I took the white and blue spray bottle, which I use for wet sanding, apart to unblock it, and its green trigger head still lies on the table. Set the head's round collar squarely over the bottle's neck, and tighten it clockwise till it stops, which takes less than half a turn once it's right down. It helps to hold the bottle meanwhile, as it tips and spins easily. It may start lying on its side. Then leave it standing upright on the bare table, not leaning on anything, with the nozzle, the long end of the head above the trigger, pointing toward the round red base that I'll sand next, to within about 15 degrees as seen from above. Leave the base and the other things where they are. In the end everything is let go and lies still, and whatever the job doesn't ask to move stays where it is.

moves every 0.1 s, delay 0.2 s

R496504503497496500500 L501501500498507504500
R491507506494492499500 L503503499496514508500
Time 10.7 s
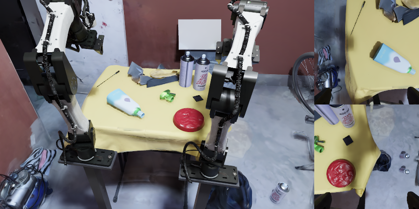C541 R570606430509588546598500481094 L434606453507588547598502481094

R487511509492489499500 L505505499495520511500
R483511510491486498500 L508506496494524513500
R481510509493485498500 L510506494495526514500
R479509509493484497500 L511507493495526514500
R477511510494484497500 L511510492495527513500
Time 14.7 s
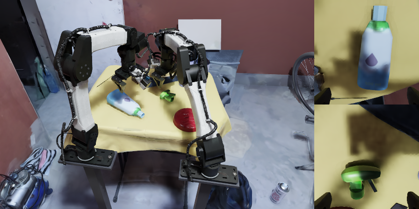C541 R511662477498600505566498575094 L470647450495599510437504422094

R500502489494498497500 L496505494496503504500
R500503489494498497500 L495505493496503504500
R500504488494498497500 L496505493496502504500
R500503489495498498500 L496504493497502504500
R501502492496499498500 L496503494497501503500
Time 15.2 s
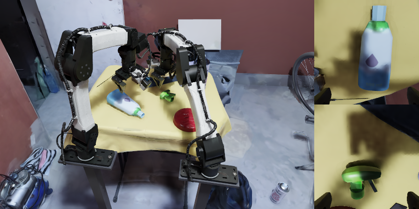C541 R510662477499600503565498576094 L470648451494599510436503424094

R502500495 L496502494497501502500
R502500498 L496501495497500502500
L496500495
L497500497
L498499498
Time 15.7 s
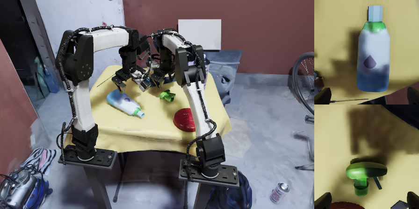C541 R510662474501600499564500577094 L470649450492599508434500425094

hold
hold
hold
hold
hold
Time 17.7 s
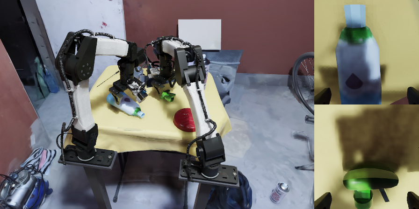C541 R511672472502600494564503577094 L465663446488599502434494425094

R498500504506500502500 L503521512505500497500
R498496504505500502500 L502515510504501497500
R498495503505500502500 L502514509503501498500
R498496503505500502500 L501514508503501498500
R499498502504500502500 L500515506
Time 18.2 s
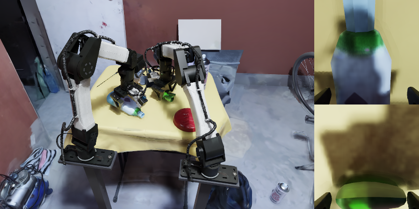C541 R511677472502600495564502577094 L465670448490599504434496425094

R499498501504500502500 L499516505
R498498502504500502500 L500515505
R499499501504500502500 L500515505
R499499501504500502500 L500513505
R499499500503500501500 L500510505
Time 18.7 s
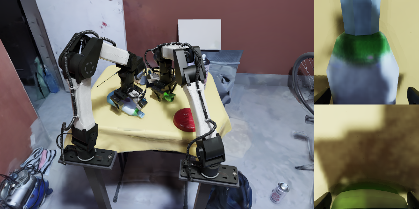C541 R511679473502600496564502577094 L465674448490599505434497425094

L500508505
L500506504
L500506504
L500506503
R499498498 L500506503
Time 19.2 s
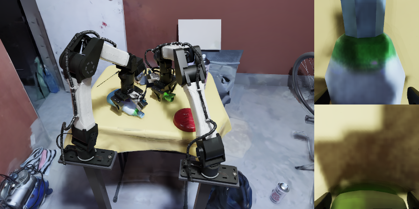C541 R511679473501600498564501577094 L465675449490599506434498425094

R500498498 L500506502
R500498498 L500504502
R500498499 L500501502
R500498499
R500498499
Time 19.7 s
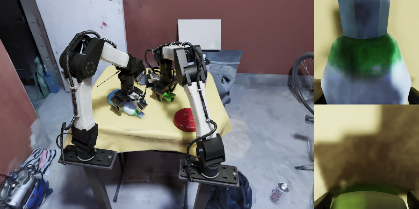C541 R511680473501600500564500577094 L465676450491599507434499425094

R500498499
R500498499
R500498499
R500498499
R500498499
R500498499
R500498499
R500498499
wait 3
R500498500500500501460 L500500499500499500460
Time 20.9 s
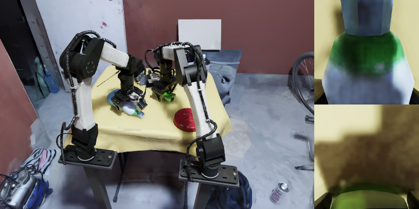C541 R511679473501600499564500577094 L465676450491599507434499425094

R499499500500500501460 L500500499500499500460
R500499501501500500460 L500500499500499500460
R500499501501500500460 L500500498499499500460
R500499501501500500460 L500500498499500500460
R499499501501500500460 L500500498499500500460
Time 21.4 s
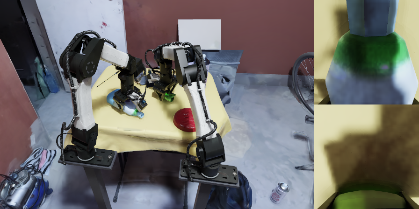C541 R511679473501600499564500577073 L465677450491599507434500425071

hold
hold
hold
hold
hold
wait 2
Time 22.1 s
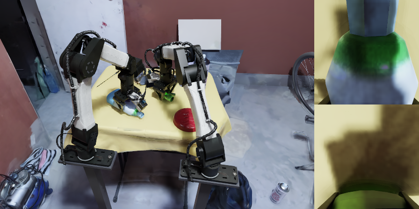C541 R511679473501600499564500577073 L465677450491599507434500425070

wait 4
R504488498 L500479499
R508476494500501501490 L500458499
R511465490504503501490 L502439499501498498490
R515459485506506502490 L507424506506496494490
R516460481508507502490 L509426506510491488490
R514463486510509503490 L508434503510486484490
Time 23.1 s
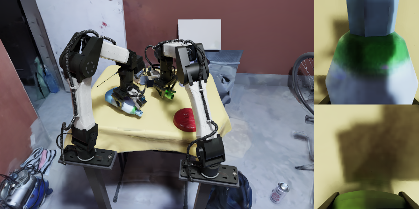C541 R511672471500600502564498577073 L464669448489599501434493425070

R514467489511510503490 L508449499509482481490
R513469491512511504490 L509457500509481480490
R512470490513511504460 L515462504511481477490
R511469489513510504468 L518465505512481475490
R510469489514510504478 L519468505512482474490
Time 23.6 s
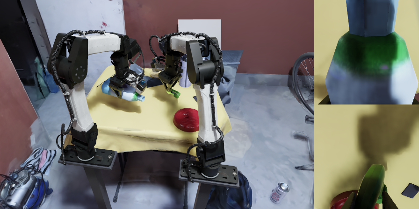C541 R515656460497599513569493572028 L466653447502600506448506415070

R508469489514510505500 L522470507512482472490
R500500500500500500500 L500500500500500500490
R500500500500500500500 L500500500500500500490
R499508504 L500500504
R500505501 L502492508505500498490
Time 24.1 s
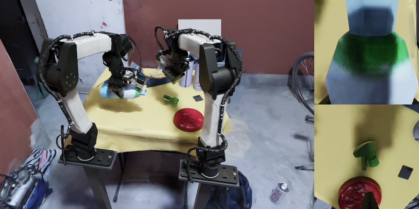C541 R518645453494596527575487565000 L466650442515599506466511407070

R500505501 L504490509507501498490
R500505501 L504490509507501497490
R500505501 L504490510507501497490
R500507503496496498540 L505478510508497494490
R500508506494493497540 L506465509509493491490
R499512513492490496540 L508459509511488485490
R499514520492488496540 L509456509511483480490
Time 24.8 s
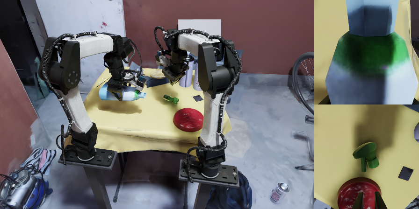C541 R518646454494597526574487566027 L465651441513599503466507406070

R500518525492488497540 L511462507510481477490
R501520527491487497528 L514468507509481475490
R502523528490488498512 L516473506509482473490
R501525528490487499504 L518476507509483472490
R500528523489487500500 L520474511510484470490
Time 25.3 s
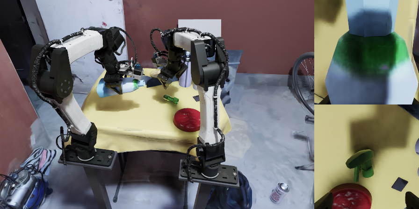C541 R517651462497598518563488576091 L465641440526595514488518402070

R500529520488486500500 L523470515512484469490
R500529513488486501500 L524468517513486468490
R501530507488486501500 L525466517514487467490
R502529499490490501500 L525465517514489465490
R501527497492494501500 L526464517515490464490
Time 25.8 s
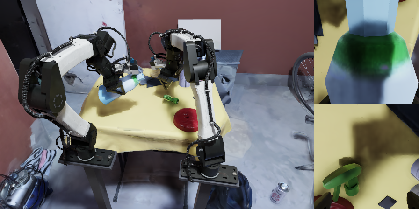C541 R516660473497599510551493586093 L466638438544587524515519403070

R500525496494497502500 L527462517515493463490
R500527495495499502500 L528459517516495462490
R499530493495499502500 L528457518517498462490
R497527494496500502500 L527456517518500462490
R495521496498500503500 L526455515518503464490
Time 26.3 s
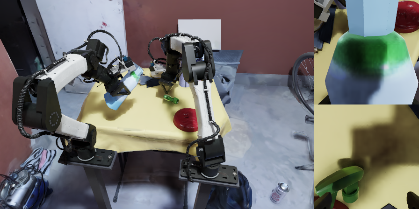C541 R517666471498600504545498589093 L470638437562570535538513408070

R494518496499500503500 L525453513519506465490
R494513495500500503500 L523451512520509468490
R492507495500500503500 L521451510520510469490
R490493498 L520451508521512472490
R489481499501500502500 L518453505521513474490
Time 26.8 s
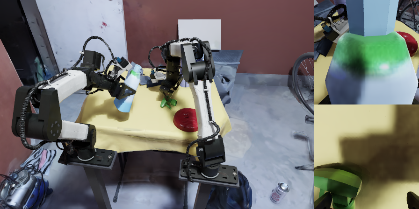C541 R518674468499600500545501589093 L475639438578548540546499411070

R487476497499501499500 L517454503520515476490
R486472495497502496500 L515457502519516478490
R487473491495502492500 L513460501519516481490
R491482485492502489500 L511461498519516483490
R498496483490502490500 L509462497520514487490
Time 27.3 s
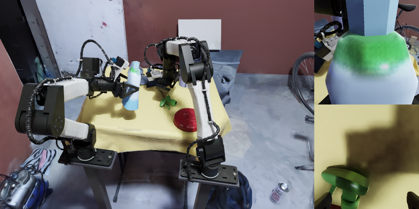C541 R512668468499600502543499590093 L478637440589528536540490409070

R502506482488503488500 L507464496519513488490
R504510483488503488500 L506467496519513490490
R503509486490503489500 L505471495517512491490
R501507487491503488500 L505474495517512492490
R502505489491503487500 L505476494516513492490
